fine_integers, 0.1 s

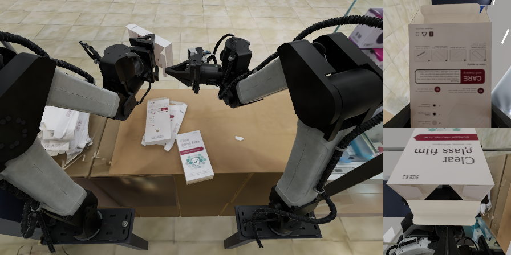R 361 40 205, 14 99 1, -1 1 -100, 0. L 454 95 209, 96 -29 -1, 1 0 100, 82. Camera -85 -5 555, 58 -3 -82, -2 -100 2
36146,3997,20475,-15588,1218,-979,0,45406,9501,20874,13436,9944,9872,8155

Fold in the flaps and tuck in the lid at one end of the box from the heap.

36216,3848,20476,-15586,1324,-953,51,45200,8850,20562,13560,9870,9686,7868
